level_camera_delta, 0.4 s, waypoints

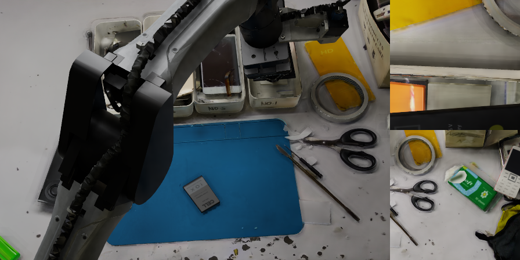R 286 382 272, 1 87 48, 100 0 -1, 93. L 91 638 475, 23 95 20, 4 19 -98, 70. Camera 704, -4 88 48, 100 4 0

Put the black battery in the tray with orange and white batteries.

R500500500 L501508500501500500487
